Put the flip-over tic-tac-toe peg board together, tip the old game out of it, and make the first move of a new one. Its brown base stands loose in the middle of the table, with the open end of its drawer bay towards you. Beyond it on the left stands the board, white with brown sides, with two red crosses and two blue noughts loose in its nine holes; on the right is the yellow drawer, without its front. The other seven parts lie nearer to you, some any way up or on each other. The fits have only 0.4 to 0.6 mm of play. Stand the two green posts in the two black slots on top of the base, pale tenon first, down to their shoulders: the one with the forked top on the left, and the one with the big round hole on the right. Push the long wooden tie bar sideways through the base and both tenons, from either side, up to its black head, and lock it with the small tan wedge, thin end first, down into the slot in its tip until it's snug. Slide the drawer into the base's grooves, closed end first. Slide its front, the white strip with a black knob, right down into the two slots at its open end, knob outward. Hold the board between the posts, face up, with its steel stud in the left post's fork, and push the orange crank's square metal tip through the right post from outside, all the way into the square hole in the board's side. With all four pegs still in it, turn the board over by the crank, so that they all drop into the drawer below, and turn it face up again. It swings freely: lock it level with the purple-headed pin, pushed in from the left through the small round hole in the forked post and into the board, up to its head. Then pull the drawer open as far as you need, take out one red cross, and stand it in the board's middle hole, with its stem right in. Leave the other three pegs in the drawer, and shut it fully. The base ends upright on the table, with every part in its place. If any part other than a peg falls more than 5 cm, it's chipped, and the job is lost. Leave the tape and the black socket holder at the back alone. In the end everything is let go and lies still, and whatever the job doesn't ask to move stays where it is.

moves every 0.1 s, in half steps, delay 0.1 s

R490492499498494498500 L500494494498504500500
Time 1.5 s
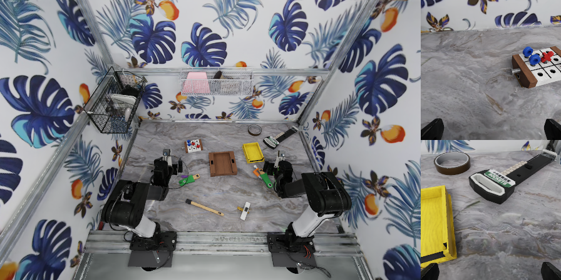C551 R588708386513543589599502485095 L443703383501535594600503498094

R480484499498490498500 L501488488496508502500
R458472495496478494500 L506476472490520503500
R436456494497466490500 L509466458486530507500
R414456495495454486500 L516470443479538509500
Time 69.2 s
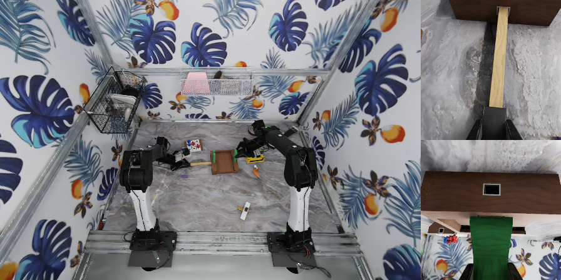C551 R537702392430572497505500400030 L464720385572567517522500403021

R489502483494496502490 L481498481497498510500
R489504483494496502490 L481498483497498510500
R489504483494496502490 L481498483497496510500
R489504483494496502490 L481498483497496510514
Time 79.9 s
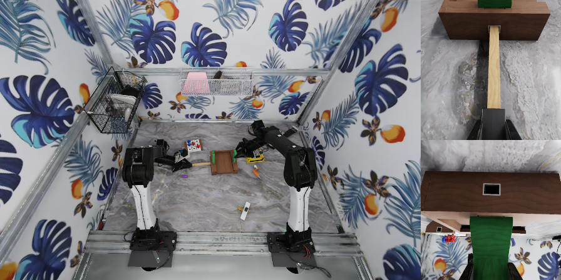C551 R536702391430571496506500400031 L467721384583554511514499401020

L562498508
L569498510
L577498511502506498490
L583496511504506496490
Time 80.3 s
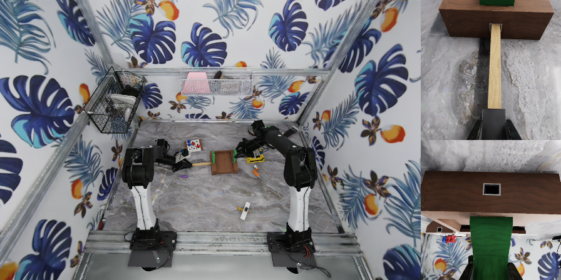C551 R536702391430571496505500400031 L467721385582556512516498401020

L590496510504508496490
R496502496 L594496508504510494490
R492502496 L598496506504510492490
R490502495 L602496504504512492490
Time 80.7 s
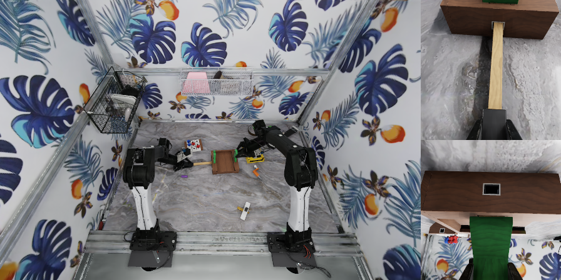C551 R537702392430571497504500400031 L469721386580559513518498402021

R488502493 L602496502505512490490
R484502493 L604494503505514490490
R483502491 L500500500500500500490
R483502491 L500500500
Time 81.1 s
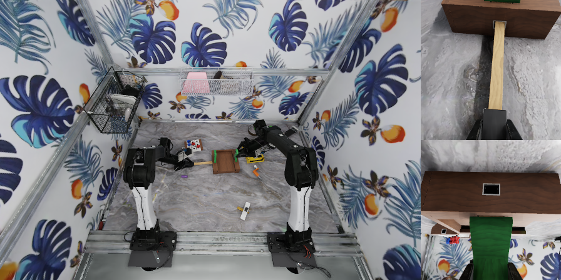C551 R538702392430572497504500400030 L469721386579560514519498402021

R483502491 L494500498
R483502491 L496500498
R490500495500498502490 L496500498500502500508
R496500498 L496500498
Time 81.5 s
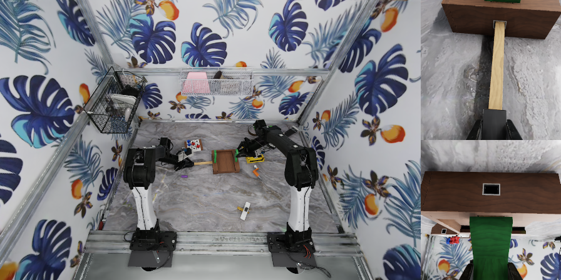C551 R538702392430572497504500400030 L470721386579560514519498402021

R500500502500500500490 L496500498
L496500498
L496500498500502500514
R500502500 L498500498500502500508
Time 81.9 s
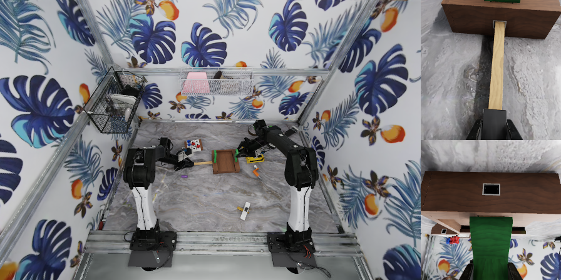C551 R538702392430572497504500400030 L470721386579560514519498402023

L498500500502504498500
L498500500502506496500
L498500500503512490500
L496502500503516486500
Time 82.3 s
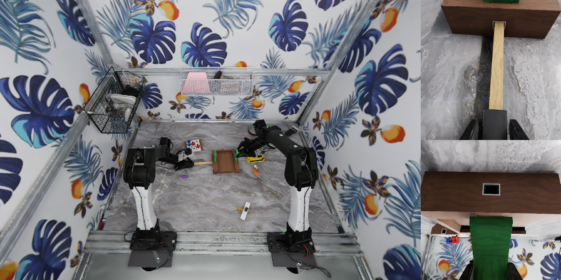C551 R538702392430572497504500400030 L470721387579560514517500401030

L496502496501514484500
L499500492499512484500
L503496488499508486500
L505494490497506488500
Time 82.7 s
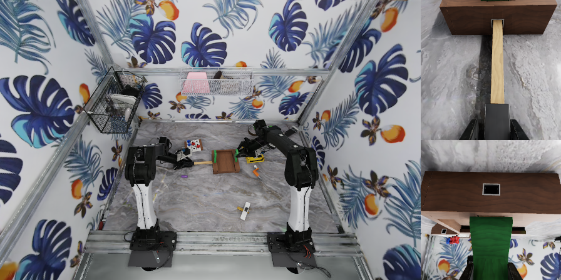C551 R538702392430572497504500400030 L469722388582556510511502401030

L503494490497504492479
L503496492497502492479
L502498494497500492489
L503498492494500494489
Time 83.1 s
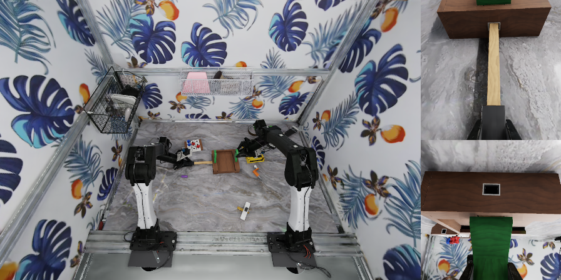C551 R538702392430572497504500400030 L469722388583555509509502400020

L502496494496500494489
L502496494496500494490
L502496494496500496490
L502496494
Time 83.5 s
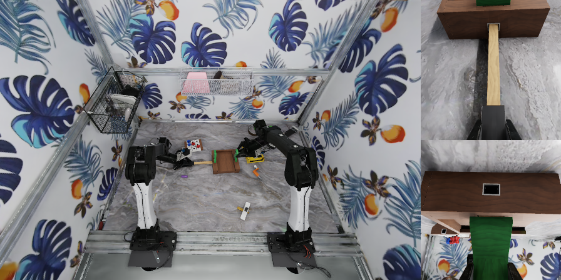C551 R538702392430572497504500400030 L469722388584554509509502400020

L502496496
L502494496
L502492496
L502492496
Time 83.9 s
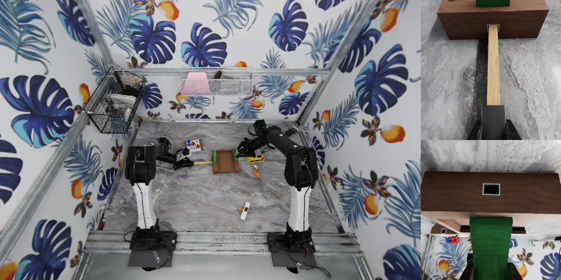C551 R538702392430572497504500400030 L469722387584553508509501400020

L502490498
L502490498
L504490498
L504490498
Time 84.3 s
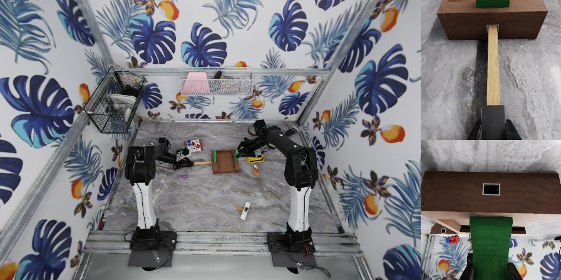C551 R538702392430571497504500400030 L469721387584553508510500400020

L504490500
L504490500
L504490500
L504490500
L502492500
L500492502
L500492502
L500492502
L500492502
L500492502
L500494502
L500494502
L500494502
L500494502
L500496502
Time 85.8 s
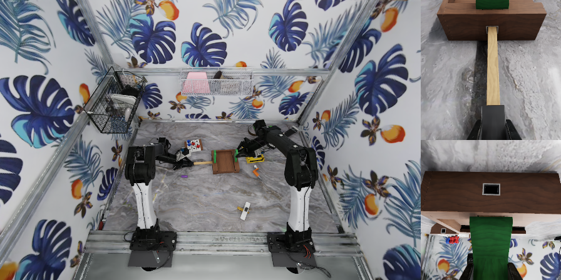C551 R538702392430571497504500400030 L469721387585553508510499400020

L500496502
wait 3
L504500504
L506500506
L512498507
L516498507
L522498507
L528498508
L534498508
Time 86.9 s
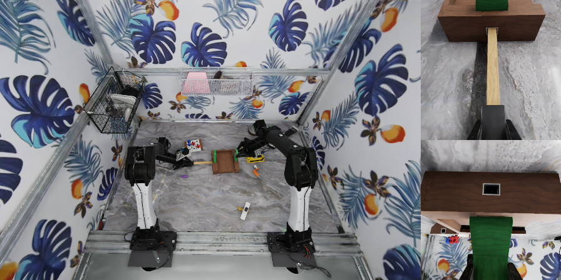C551 R538702392430571497504500400030 L469720387584553508509500400020

L540498509
L544498509
L550498507
L550498505
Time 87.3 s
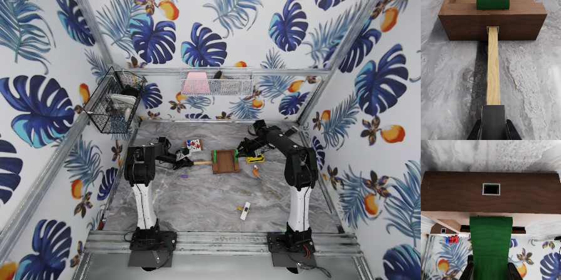C551 R538702392430571497504500400030 L469720387583555509511499401020

L552498505
L552496507502504494490
L552496507502506494490
L550496507502506494490
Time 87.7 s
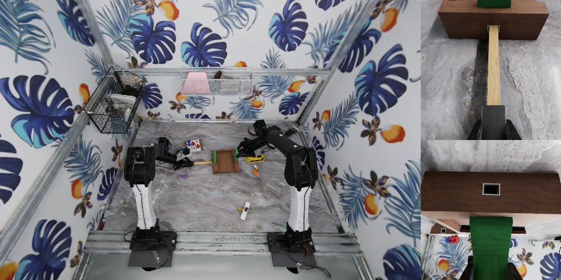C551 R538702392430571497504500400030 L469721386583556509512498401020

L552496507504506492490
L552496509504506492490
L550496509504506492490
L550496507504506492490
L550496507504506492490
L550496507504506492490
L550496507504506492490
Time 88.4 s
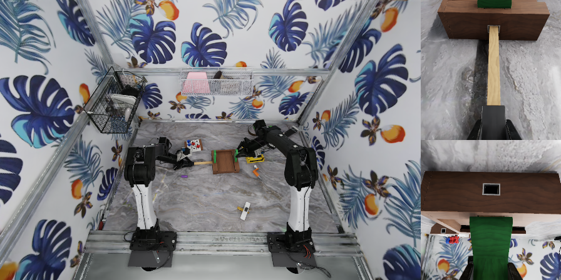C551 R538702392430571497504500400030 L469721386583556509512498401020

L548496507504506492490
L548496507504506492490
L546496507504506492490
L544496507504506492490
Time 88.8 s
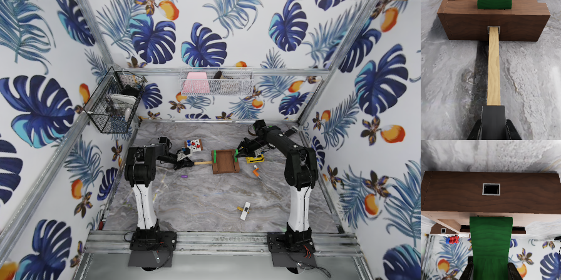C551 R538702392430571497504500400030 L470721387583556509512498401020

L544496507504506492490
L542496507504506492490
L540496505504506492490
L538496504503506492490
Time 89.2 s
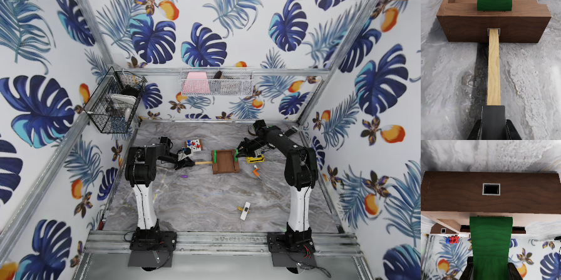C551 R538702392430571497504500400030 L471721387582556509512499401020

L534496504503504492490
L526496504503504492490
L524496504503504492490
L522498501501504492490
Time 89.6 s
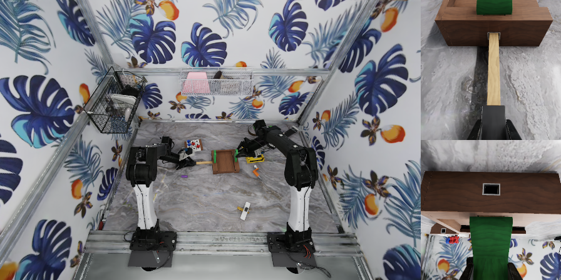C551 R538702392430571497504500400030 L472720387583556509511499401020

L522498501501504492490
L522496501501504492490
L522498501501504492490
L522498501501504492490
L522496501501504492490
L522496501501504492490
L522498501501504492490
L522498501501504492490
L522498501501504492490
L508500503502502496490
L494502504502500498490
L494502504
L496502504
L496504506502500496490
L500504506502502494490
L504506506502502494490
L510506507502502494490
L516506507502502494490
L522506507502502494490
L528506506502502494490
L528506506502502494490
L532506506502502494490
L528504506502502494490
L526504506502502494490
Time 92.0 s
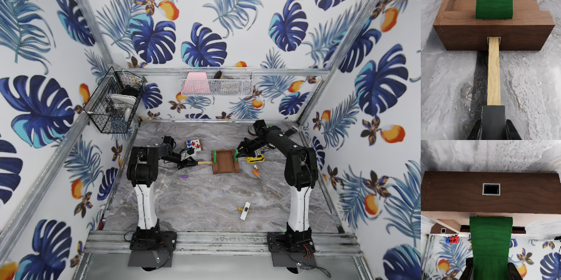C551 R538702392430571497504500400030 L475721387583555509511499401020

L522504505
L518504505
L516504505
L514504505
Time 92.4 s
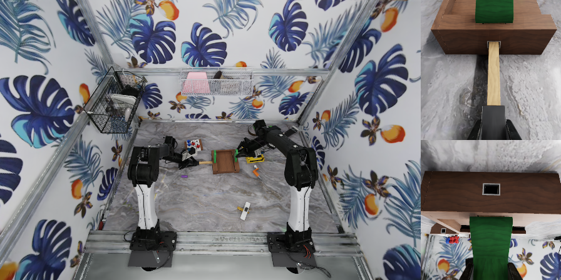C551 R538702392430571497504500400030 L476721388583555509511499401020

L512504505
L510504505
L508504504
L504504502
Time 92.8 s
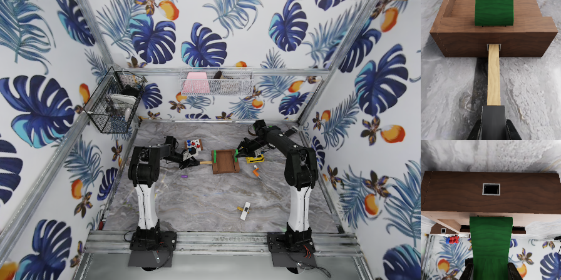C551 R538702392430571497504500400030 L478721388583555509510500401020

L500504502
L494504502
L494502502
L492502499
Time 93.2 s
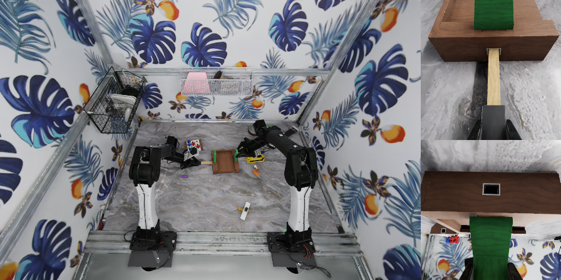C551 R538702392430571497504500400030 L479721388584554508510500400020

L492502499
L492502499
L492502499
L494502500
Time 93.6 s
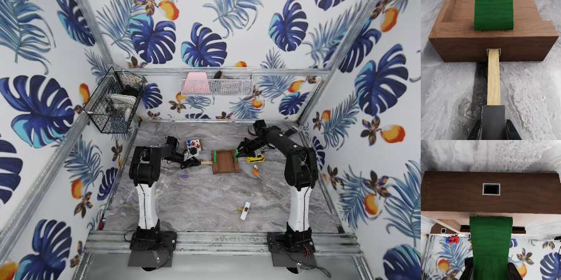C551 R538702392430571497504500400030 L479721388584553508510500400020

L496502500
L496502498
L500500502
L504500504500498500490
L508500503
L512500503
L514500505
L520498505500496502490
L524498506
